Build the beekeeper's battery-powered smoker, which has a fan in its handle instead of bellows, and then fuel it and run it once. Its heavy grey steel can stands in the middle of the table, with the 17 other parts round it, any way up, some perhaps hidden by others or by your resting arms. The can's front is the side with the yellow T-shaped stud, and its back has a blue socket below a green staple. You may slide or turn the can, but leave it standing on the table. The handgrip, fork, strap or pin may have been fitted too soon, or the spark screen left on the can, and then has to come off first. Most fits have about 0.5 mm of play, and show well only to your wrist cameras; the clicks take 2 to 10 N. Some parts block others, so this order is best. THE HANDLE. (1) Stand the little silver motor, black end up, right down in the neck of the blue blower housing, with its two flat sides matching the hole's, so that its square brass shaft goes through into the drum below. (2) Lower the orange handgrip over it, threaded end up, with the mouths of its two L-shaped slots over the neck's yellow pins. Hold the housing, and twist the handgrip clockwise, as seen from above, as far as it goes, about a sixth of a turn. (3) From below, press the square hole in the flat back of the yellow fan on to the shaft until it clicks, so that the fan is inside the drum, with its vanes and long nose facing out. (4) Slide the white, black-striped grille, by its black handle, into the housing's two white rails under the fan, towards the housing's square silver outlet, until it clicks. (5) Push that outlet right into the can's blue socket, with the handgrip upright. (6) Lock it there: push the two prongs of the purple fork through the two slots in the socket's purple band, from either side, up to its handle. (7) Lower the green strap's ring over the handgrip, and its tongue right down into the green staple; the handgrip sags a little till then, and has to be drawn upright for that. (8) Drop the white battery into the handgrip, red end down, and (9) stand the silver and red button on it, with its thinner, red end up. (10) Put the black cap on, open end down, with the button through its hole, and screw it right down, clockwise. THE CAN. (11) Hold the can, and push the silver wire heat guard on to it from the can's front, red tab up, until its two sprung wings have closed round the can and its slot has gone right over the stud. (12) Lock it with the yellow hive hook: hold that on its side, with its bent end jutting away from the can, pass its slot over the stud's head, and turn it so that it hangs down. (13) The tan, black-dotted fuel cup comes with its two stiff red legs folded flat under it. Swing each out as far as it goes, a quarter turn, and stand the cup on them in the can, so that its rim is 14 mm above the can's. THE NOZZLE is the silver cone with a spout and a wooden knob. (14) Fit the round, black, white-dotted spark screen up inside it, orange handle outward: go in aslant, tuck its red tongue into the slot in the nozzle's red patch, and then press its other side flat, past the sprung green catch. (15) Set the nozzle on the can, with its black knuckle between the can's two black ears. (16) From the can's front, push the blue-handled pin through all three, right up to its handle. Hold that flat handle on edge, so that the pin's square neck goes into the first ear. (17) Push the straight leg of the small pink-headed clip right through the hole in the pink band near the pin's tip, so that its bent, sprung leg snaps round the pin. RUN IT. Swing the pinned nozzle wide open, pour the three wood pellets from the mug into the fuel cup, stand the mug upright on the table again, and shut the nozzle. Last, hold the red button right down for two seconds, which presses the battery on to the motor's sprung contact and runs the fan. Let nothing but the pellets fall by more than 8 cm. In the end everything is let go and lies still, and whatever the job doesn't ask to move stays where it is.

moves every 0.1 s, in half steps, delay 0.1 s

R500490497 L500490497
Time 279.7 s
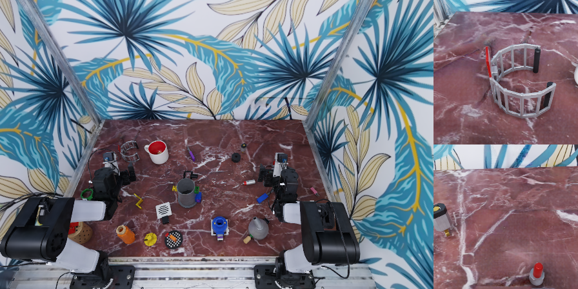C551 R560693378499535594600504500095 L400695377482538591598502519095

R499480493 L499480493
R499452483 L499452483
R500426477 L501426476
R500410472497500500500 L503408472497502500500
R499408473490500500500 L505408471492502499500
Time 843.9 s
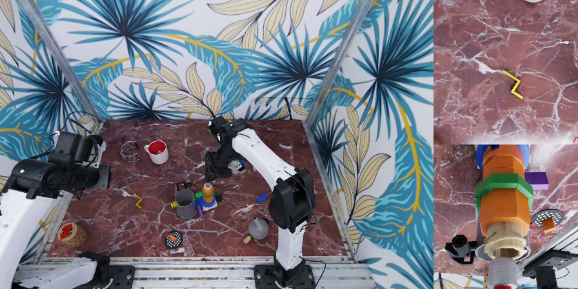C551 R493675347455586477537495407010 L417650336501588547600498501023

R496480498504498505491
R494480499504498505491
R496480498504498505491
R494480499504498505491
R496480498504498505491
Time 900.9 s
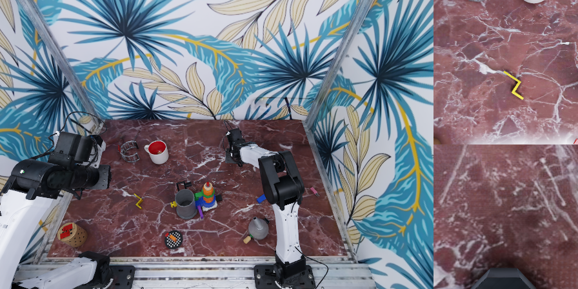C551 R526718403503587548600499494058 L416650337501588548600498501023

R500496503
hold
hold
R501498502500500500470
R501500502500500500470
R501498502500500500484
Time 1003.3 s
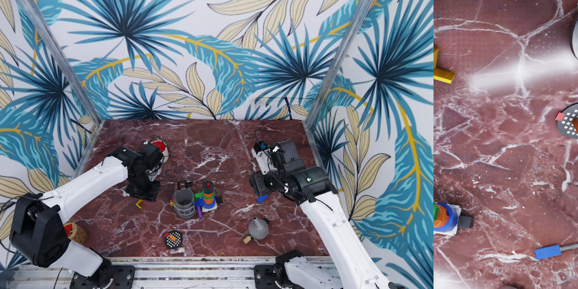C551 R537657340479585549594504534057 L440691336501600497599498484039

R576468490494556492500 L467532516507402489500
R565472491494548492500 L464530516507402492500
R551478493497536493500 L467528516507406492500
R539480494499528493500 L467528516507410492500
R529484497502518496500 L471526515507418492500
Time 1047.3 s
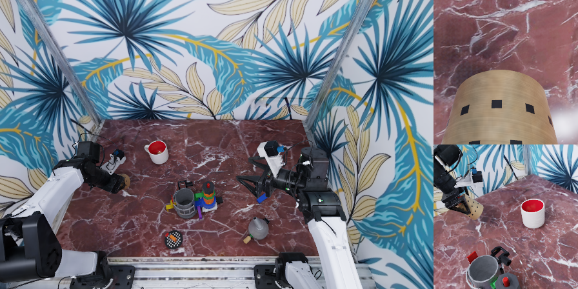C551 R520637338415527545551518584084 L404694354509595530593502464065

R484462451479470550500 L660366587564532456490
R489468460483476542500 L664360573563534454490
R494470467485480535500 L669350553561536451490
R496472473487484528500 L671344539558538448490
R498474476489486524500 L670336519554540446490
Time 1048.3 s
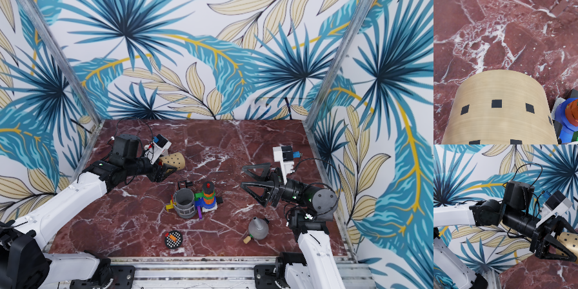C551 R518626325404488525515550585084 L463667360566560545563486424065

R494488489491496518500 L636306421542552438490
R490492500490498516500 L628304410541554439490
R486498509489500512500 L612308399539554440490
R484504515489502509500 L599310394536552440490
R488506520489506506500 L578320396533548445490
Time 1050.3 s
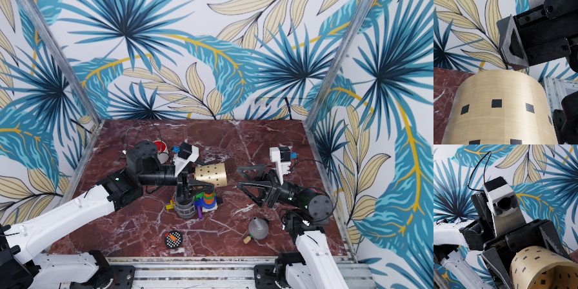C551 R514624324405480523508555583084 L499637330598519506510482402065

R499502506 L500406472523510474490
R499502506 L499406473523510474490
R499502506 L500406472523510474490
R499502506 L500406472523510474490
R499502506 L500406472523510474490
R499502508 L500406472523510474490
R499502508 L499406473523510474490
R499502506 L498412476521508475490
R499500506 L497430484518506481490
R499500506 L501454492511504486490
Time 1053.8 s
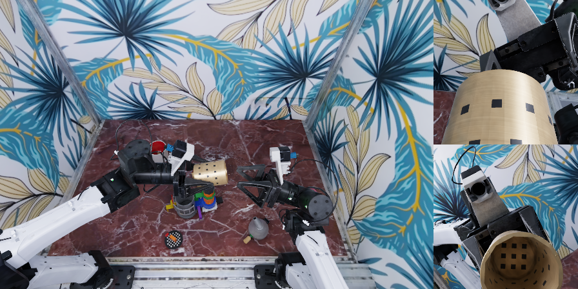C551 R514624324405480523508555583084 L499629327599511503504488401065

R499502506 L499476498507500492490
R499500506 L499476498507500492490
R499500506 L499476498507500492490
R499502506 L499478498505500493490
R499500506 L499478498505500493490
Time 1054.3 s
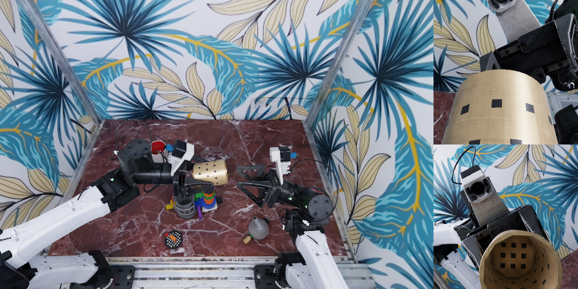C551 R514624324405480523508555583084 L499628327599511503504488401065

R499502506 L499478498505500493490
R499502506 L499478498505500493490
R499500506 L499478498507500492490
R499500506 L500478497505500493490
R499502506 L499482498506500495490
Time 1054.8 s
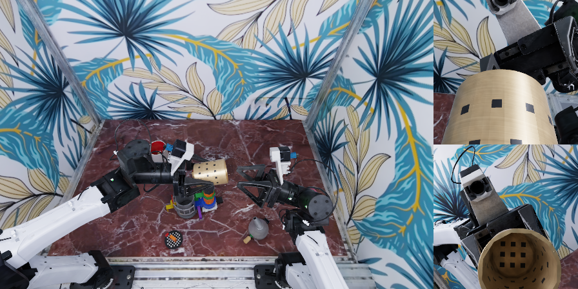C551 R514624324405480523508555583084 L499627327599510503504489401065

R499500506 L499486498
R499500506 L499488498
R499500506 L500488497
R499500506 L500488497
R499500506 L499488498
L499488498
L499488498
L499488498
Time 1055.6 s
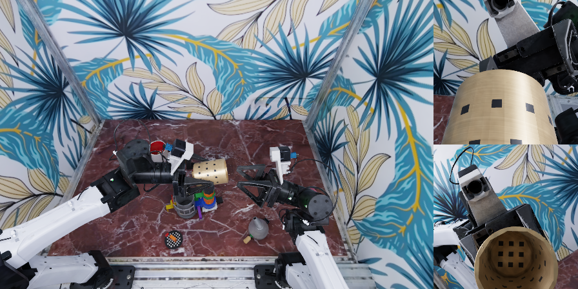C551 R514624324405480523508555583084 L499627327600509503504489401065

L499488498
L499488498
L500492500
L500496500
hold
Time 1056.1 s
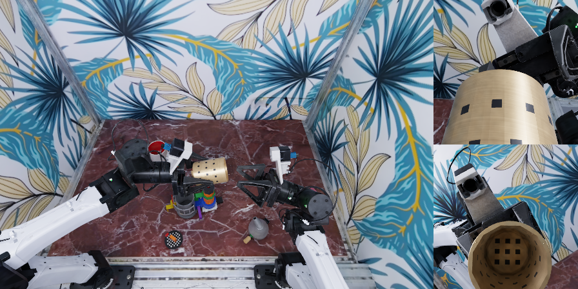C551 R514623324405480524509555583084 L499625327600508503504490401065

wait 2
R493502503499498498500
R486502509
R479500512
R477502516
R477502516
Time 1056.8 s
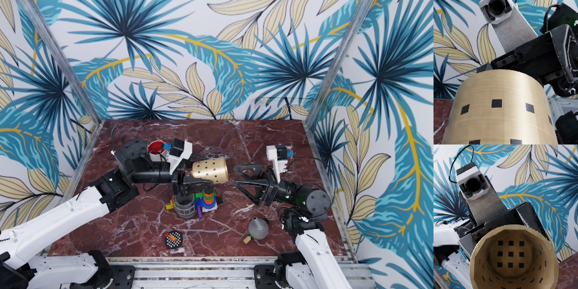C551 R512623324404480521507555583084 L499625327600508503504490401065

R477502516
R486504514
R487506516
R489506514
R486502511
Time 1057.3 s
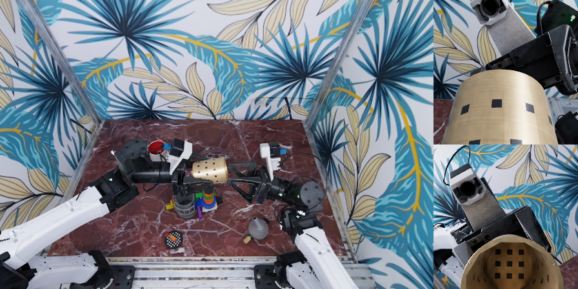C551 R508622326405480522507555583084 L499625327600508503504491401065

R485500510
R485498510
R483500508
R491502508
R497502505
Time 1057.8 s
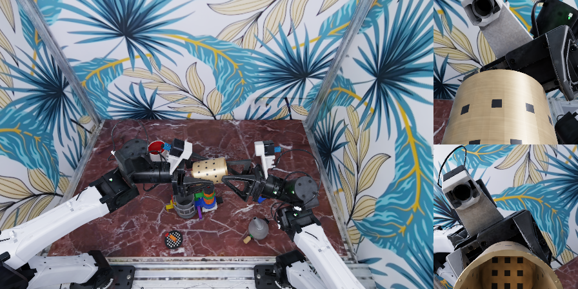C551 R505622327405480522508556583084 L499625327600508503504491401065

R501502504
hold
hold
hold
R494496499
R490494500
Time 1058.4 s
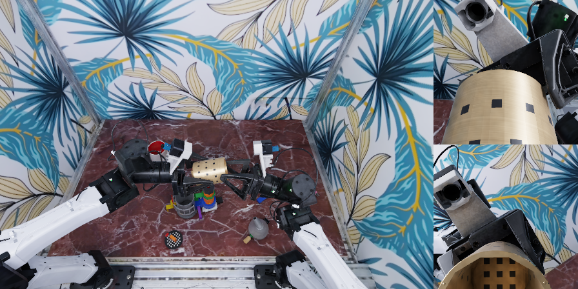C551 R504623328405481523509557582084 L499625327600508503504491401065

R490496500
R494500502
R498504504
R497504503
R498502501
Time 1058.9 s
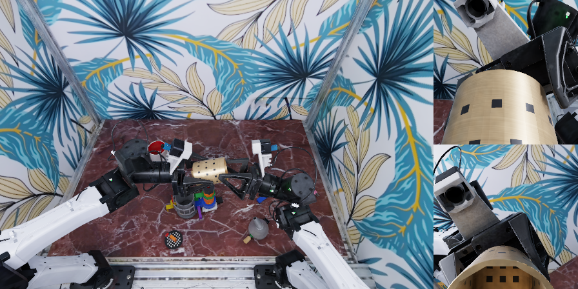C551 R503622328405481523509556582084 L499625327600508503504491401065

hold
hold
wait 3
R498502501500498500467
R498502501500498500467
R499500498500498500482
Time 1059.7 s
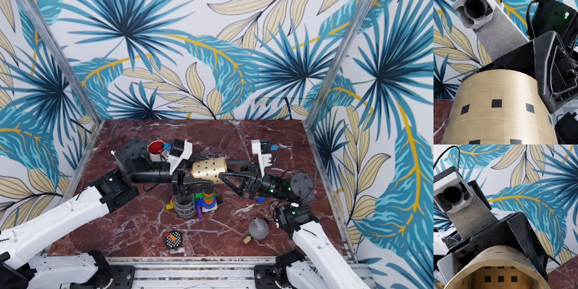C551 R503622328405481523509556582068 L499625327600508504504491401065

R499500498500498500487
R500500500500498500487
R500500500500498500487
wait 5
R499498496
R499498496
R499498496
hold
hold
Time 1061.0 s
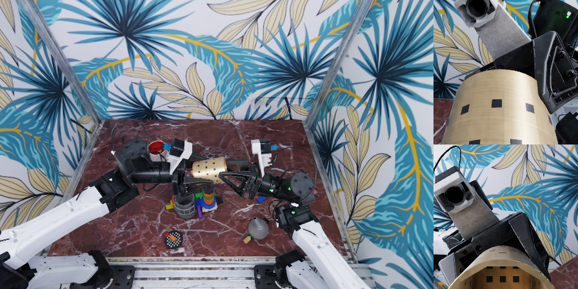C551 R503622328405481523508556582065 L499625327600508504505491401065

L502500499499502498514
L502500499499502498514
L502502499498502501511
R502496496 L501514502494500505500
R503492495 L501522504491498508500
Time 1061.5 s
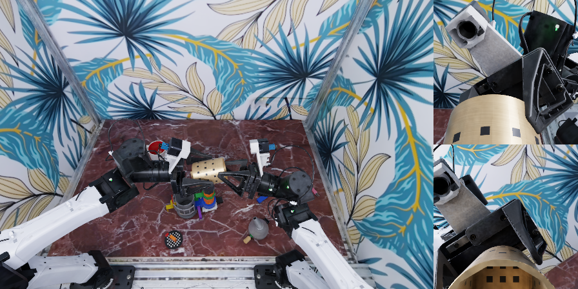C551 R502623329404482522508557581065 L499622326600504502503494400078

R503492497 L501528504491498508500
R503492497 L501530504489496509500
R503492497 L499530506489496509500
R503492497 L499532506489496512500
R503494497 L501534507489496512500
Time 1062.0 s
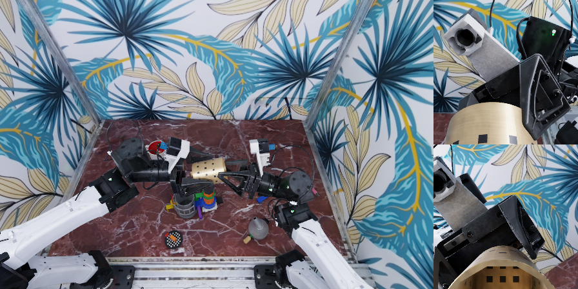C551 R502623329404482521508558581065 L499621326600503502502496400078

R502492496 L501534507489496512500
R502492496 L501534507488496510500
R503492497 L501534507488496510500
R503492497 L501534507489496512500
R503492497 L501534507489496512500
R503492497 L501534507489496512500
R503492497 L501534507488496510500
R503492497 L501534507488496510500
R502492496 L501534507489496512500
R503492497 L492532506489496512500
R503492497 L485532507489496512500
R503492497 L465530505490496510500
R503492497 L450530502490496510500
R503492497 L433534506490496510500
R503492497 L427546505489498512500
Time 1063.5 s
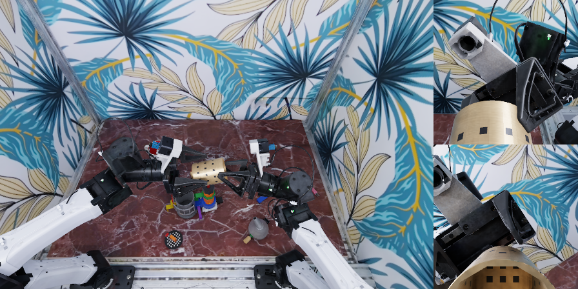C551 R502623328404482521507558581065 L494618325600501503503497400078

R503492497 L433556506497498513500
R503492497 L440562505506498511500
R503492497 L455566505526496507500
R503492497 L465564508544492503500
R503492497 L475558510560490498500
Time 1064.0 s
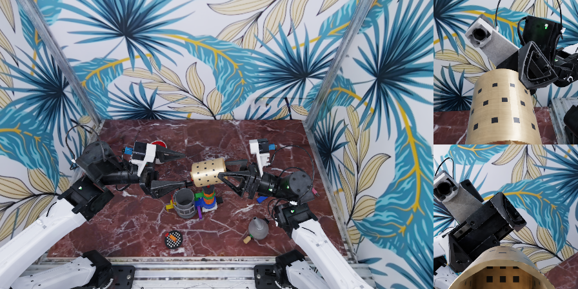C551 R502623328404482521507558581065 L481620325600500505505506400078

R503492497 L477550513572488493500
R503492497 L478542518575488491500
R503494497 L478536518575486491500
R503494497 L481530515568486491500
R502494499 L484532515561488492500
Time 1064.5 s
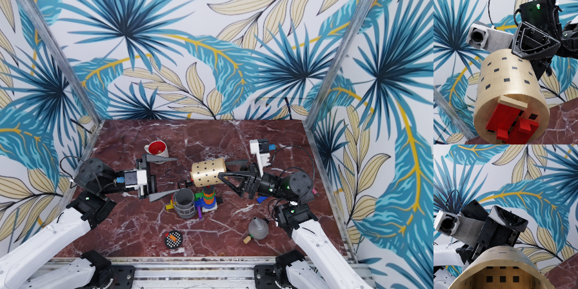C551 R503623328404482521507557582065 L477626325599490508512551415078

R502496499 L485534517549488494500
R501496502 L488538520539488497500
R501496502 L491536518530490499500
R503496500 L494536518523490500500
R503496500 L502538522511492501500
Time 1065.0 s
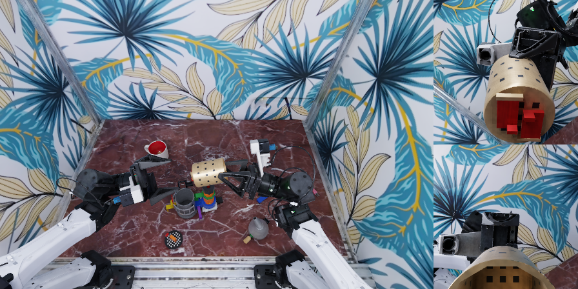C551 R503623328404482521507557582065 L474626325598479506520577439078

R501496502 L509540524503492503500
L513540526494492505500
R500496500 L517538525489492506500
R503496500 L519538526485492507500
R503496500 L515536529482492507500
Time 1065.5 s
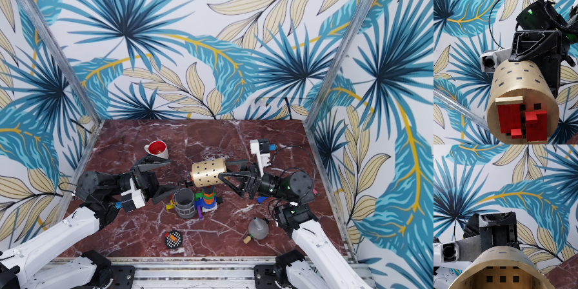C551 R503623328404482521507557582065 L475625325597477504522583448078

R501496502 L511536532481490505500
L509534534479490506500
R501496502 L508534532479492506500
R503496503 L507532531482492507500
R501496502 L507532531482492507500
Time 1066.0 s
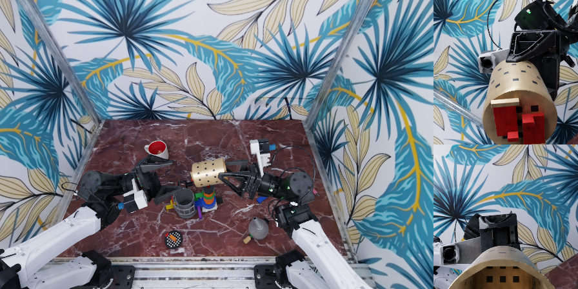C551 R503623328404482521507557582065 L476626325597477504522583449078

R503496500 L505532529482492507500
R501496502 L507532528481492505500
R501496502 L507532528481492505500
R501496502 L505532529481492505500
R501496502 L505532529481492505500
R501496502 L505532529479492506500
R501496502 L505532529479492506500
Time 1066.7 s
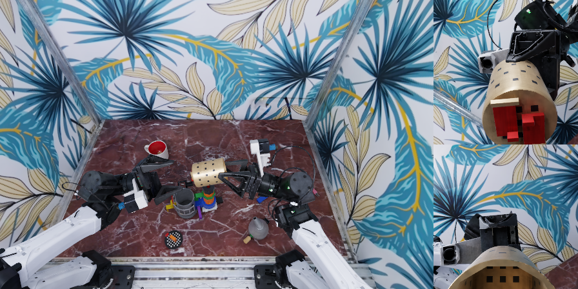C551 R503623328404482521507557582065 L476626325597477504522583449078

R501496502 L505532529479492506500
R503496503 L500500500500500500500
R503496503
R501496502
R501496502 L502510509493498503500
R501496502 L504518512488498504500
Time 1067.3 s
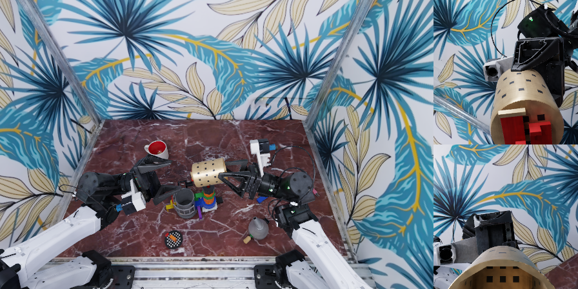C551 R503623328404482521507557582065 L476624323597474502523585453078

R501496502 L504518512488498504500
R503496503 L504518512488498504500
R503496503 L503518513488498504500
R501496502 L504518512488498504500
R501496502 L504518512488498504500
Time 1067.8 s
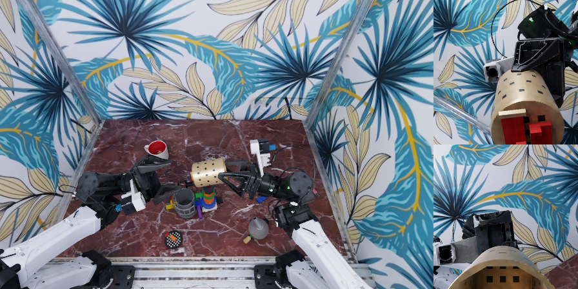C551 R503623328404482521507557582065 L476624323597474502523585453078

R501496502 L503518513488498504500
R503496503 L504518515488498504500
R503496503 L503518513488498504500
R501496502 L504518515488498504500
R501496502 L504518515488496504500
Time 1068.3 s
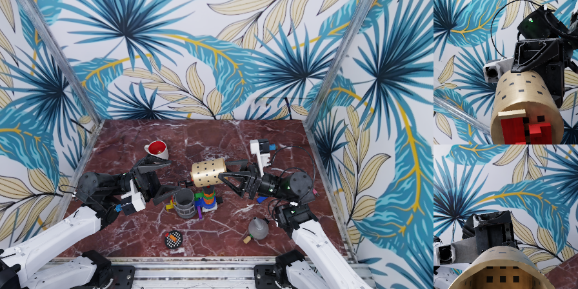C551 R503623328404482521507557582065 L476624323597474502523585453078

R501496502 L504518515488496504500
R503496503 L504518515488496504500
R503496503 L504518515488496504500
R501496502 L504518515488496504500
R501496502 L503516513488496504500
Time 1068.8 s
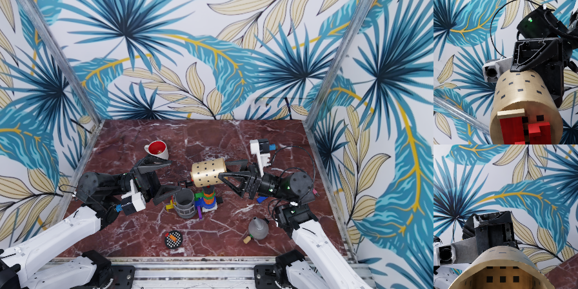C551 R503623328404482521507557582065 L476624323597475502523585453078

R501496502 L503516513490498503500
R501496502 L503514513490498503500
R501496502 L503514513490498503500
R503496503 L503514513490498503500
R503496503 L503514513490498503500
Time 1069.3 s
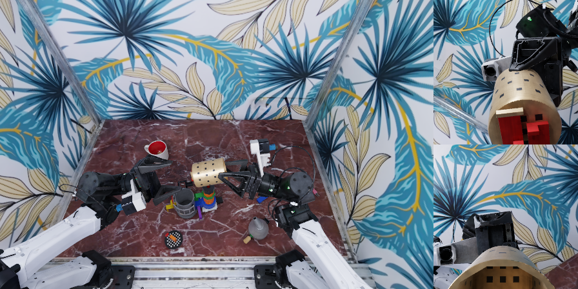C551 R503623328404482521507557582065 L476624323597475502523585453078

R501496502 L503514513490498503500
R501496502 L503514513490498503500
R501496502 L503514513490498503500
R503496503 L502512512491498502500
R503496503 L502510509493498501500
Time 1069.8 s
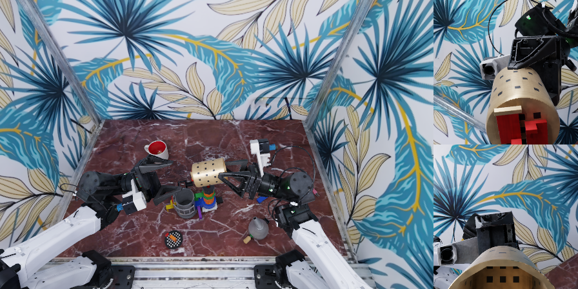C551 R503623328404482521507557582065 L476625324597476502522584451078

R501496502 L501506507
R501496502 L499504506
R501496502 L499504506
R503496503 L500504503
R501496502 L498504504
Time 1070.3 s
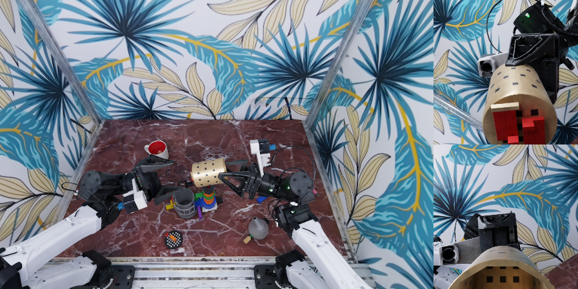C551 R503623328404482521507557582065 L476625324597476502521584450078

R501496502 L499504506
R501496502 L499504506
R503496503 L498504504
R503496503 L498502504
R501496502 L498502504
R501496502 L500504503
R501496502 L500502503
R503496503 L498502504
R503496503 L498502504
R501496502 L496508508496494501500
R501496502 L492514512494494502500
R501496502 L488522517490492503500
R503496503 L485526517487492503500
R503498503 L485528517487492503500
R501496502 L490528516487492503500
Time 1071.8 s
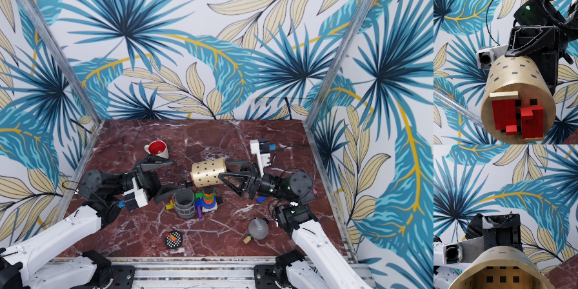C551 R503623328404482521507557582065 L476627326597478505521582447078

L496524514487492503500
R501496502 L497522513490492503500
R503498503 L502518512491492502500
R503498503 L508512507496494501500
L505510503
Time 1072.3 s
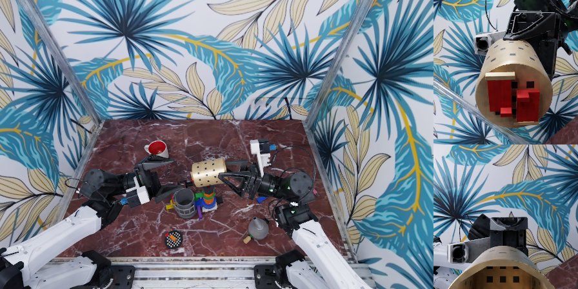C551 R503623328404482521507557582065 L476630328598480509522579443078

L505508503
L505506503
L504506502
L504506502
L503504503
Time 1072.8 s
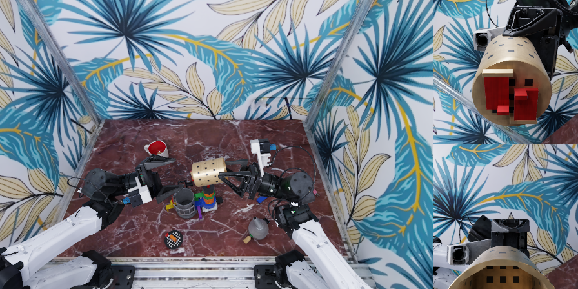C551 R503622328404481522507557582065 L476630329597480510522578442078

L501504502
L501504502
hold
hold
hold
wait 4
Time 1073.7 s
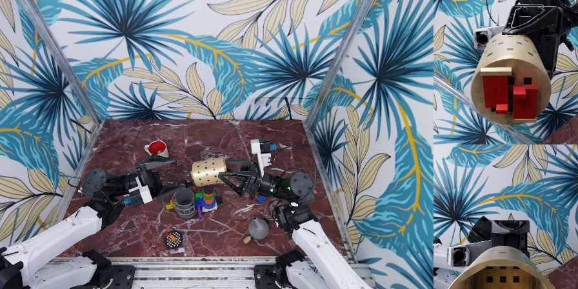C551 R503622328404481522507556582065 L477630329597480511523579443078

L500504500
L500504500
hold
hold
hold
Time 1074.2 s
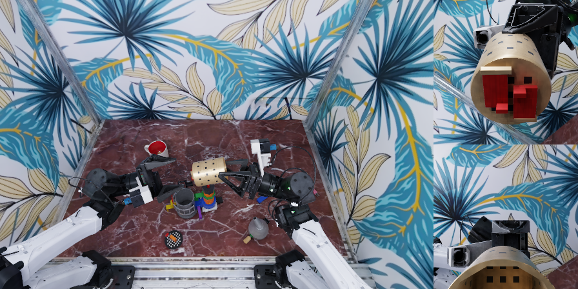C551 R503622328404481522507556582065 L477630329597480511523579443078

hold
hold
hold
hold
hold
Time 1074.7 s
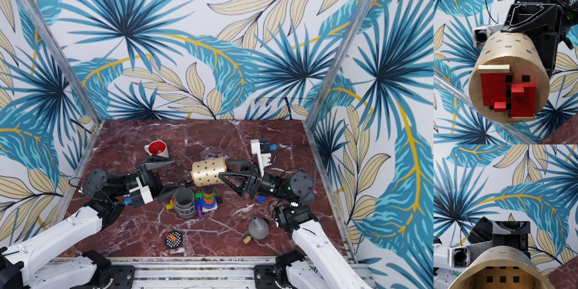C551 R503622328404481522507556582065 L477631329597480511523579443078

hold
hold
hold
hold
hold
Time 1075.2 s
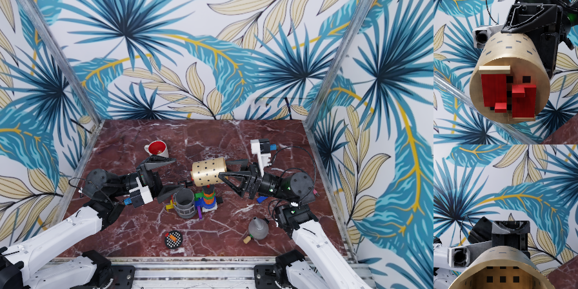C551 R503622328404481522507556582065 L477630329597480511523579443078

hold
L507496497500502503460
L513490494501504504460
L519488495501502504461
L523480500504500502481
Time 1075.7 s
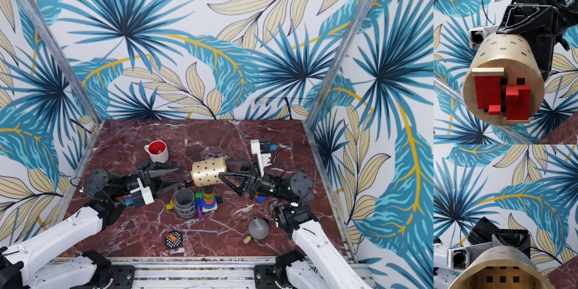C551 R503622328404481522508556582065 L477631328598481511521579442039

L523478502504498499490
L521480506
L518482509
L516478510
L518476509
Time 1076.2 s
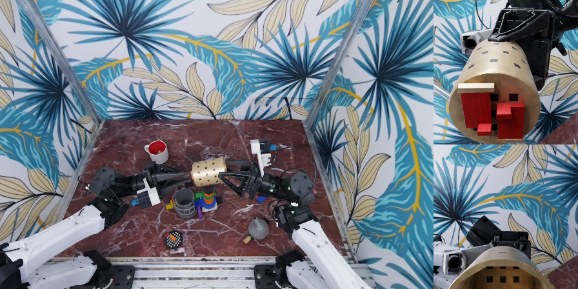C551 R503622328404481522508556582065 L482631327598482509520579442021

L516476507
L512478506
L505480506
L502480506
L501482504
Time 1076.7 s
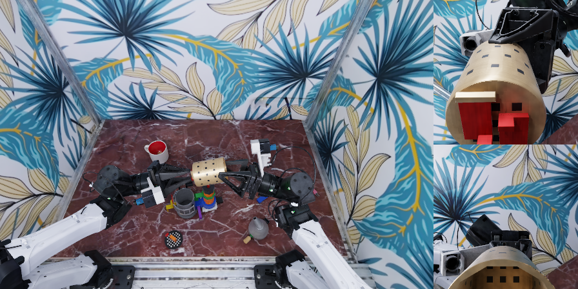C551 R503622328404481522508556582065 L484630328598482510520579442021

L501480504
L503480503
L503480503
L503480503
L503480503
L503480503
L501484502
L501490502
L501490502
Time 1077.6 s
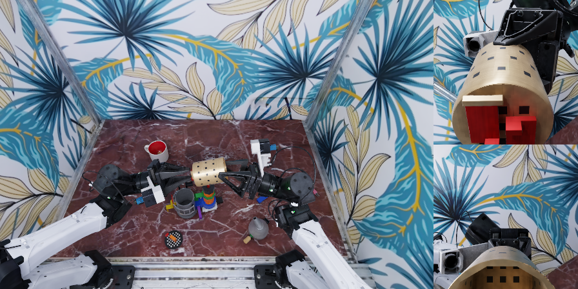C551 R503622328404481522508556582065 L484629328598482510521579443021

L501490502
L501490502
L501490502
L501490502
L500494500
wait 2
L506498501
L511496501
L511496501
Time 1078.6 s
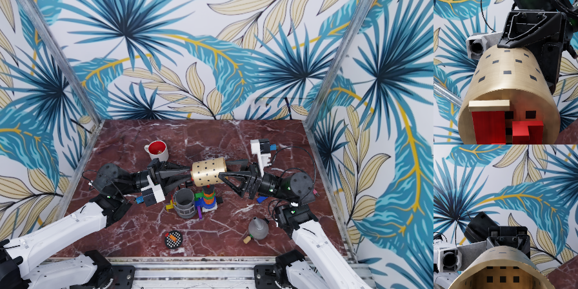C551 R503622328404481522508556582065 L485628329598481510521580443021

L504496502
hold
hold
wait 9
L500498500500500500494
L500498500500500500494
